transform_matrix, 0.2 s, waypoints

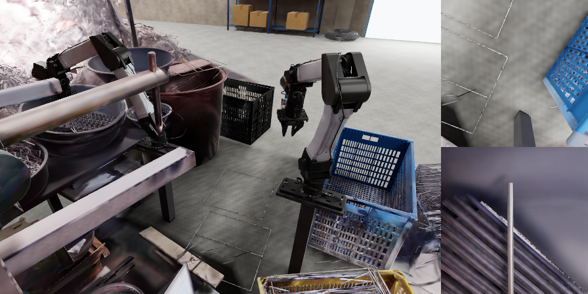R 63 -749 516, -22 -37 -90, -86 52 0, 9. L -197 164 507, -16 -10 -98, -50 87 -1, 31. Camera 744 374 1013, -75 -40 -52, -47 88 0
right matrix: -0.467 -0.857 -0.217 0.063 -0.773 0.515 -0.370 -0.749 0.429 -0.005 -0.903 0.516; gripper: 0.009
left matrix: -0.851 -0.500 -0.159 -0.197 -0.490 0.866 -0.099 0.164 0.187 -0.006 -0.982 0.507; gripper: 0.031

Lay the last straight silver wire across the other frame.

right matrix: -0.469 -0.853 -0.230 0.061 -0.771 0.522 -0.365 -0.749 0.431 0.006 -0.902 0.514; gripper: 0.000
left matrix: -0.851 -0.500 -0.158 -0.197 -0.491 0.866 -0.098 0.164 0.185 -0.006 -0.983 0.507
